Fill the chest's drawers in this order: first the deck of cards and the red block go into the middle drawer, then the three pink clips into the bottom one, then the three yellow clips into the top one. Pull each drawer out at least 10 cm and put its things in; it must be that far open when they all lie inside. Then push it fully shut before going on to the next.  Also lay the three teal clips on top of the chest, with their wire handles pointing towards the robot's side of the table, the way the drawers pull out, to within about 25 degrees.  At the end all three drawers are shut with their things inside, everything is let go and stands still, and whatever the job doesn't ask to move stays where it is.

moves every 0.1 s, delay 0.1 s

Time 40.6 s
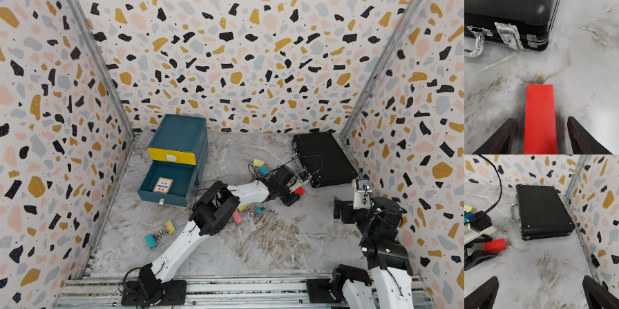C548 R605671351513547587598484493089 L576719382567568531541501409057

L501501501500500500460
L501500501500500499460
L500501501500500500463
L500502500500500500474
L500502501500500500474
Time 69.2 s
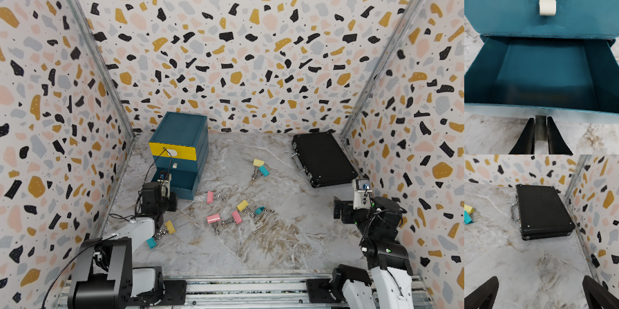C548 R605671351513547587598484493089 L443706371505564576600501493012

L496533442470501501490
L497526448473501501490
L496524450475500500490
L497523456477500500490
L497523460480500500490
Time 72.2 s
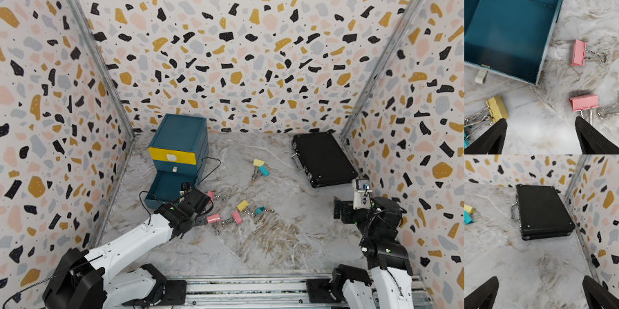C548 R605671351513547587598484493089 L470700348492585553599499516073

L521498498499487500500
L520498499500489501500
L518499500500491502500
L520500501500493503500
L517500500500494503500
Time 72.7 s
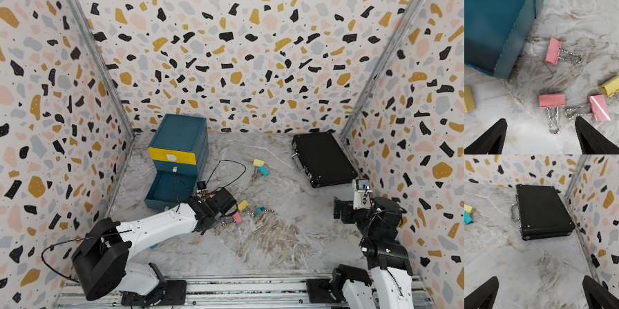C548 R605671351513547587598484493089 L486700349491585552597495524073

L508500500501495503500
L501505500500496504500
L496509499499496505500
L494511500499497506500
L496509500500498505500
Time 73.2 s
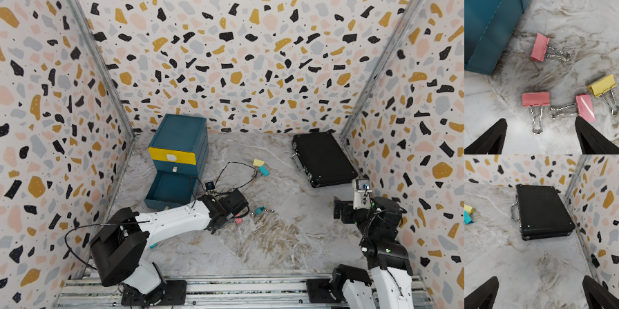C548 R605671351513547587598484493089 L490703350489585551596496528073

L496505501500498504500
L494506500500499505500
L491507500500499505500
L489508499499499505500
L488507499499499506500
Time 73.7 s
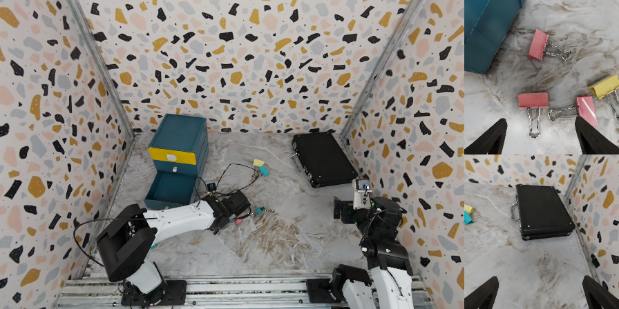C548 R605671351513547587598484493089 L492704351489585551596495528073

L487507497499499506500
L487507496498499507500
L487506496499499507500
L486506496499499507500
L486505496499499506500
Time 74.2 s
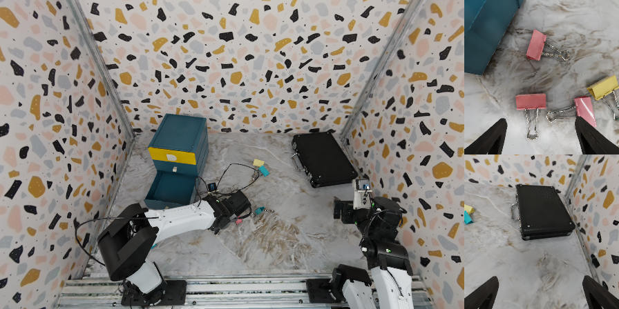C548 R605671351513547587598484493089 L492705351489585551596495528073

L486505496499499506500
L486505496498499506500
L486505496498499506500
L486505496498499506500
L487505495498499506500
L487505495498499506500
L487505495498499506500
L487505495498499506500
L487505495498499506500
L488505495499500506500
L489504496499500505500
L492502497499500504500
L495500499
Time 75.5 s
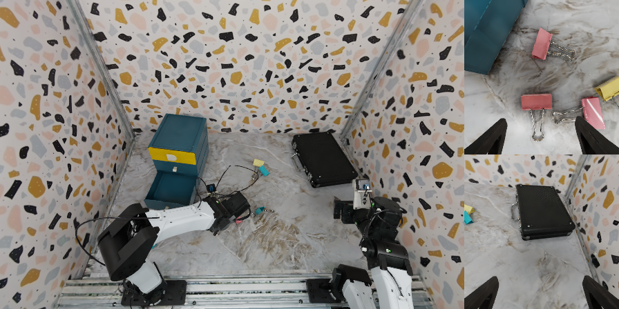C548 R605671351513547587598484493089 L490706350486585551596498529073

L496500499
L497500499
L497500499
L497500499
L497500499
L497500499
L498500500
hold
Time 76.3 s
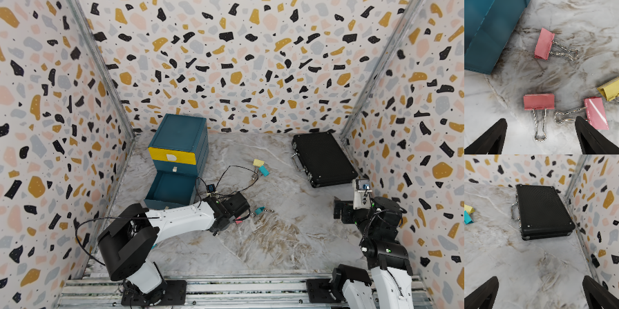C548 R605671351513547587598484493089 L489706350485585551596500529073

hold
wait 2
L503506505501499498500
L506512509502498496500
L503522510502498497500
L500529510501498498500
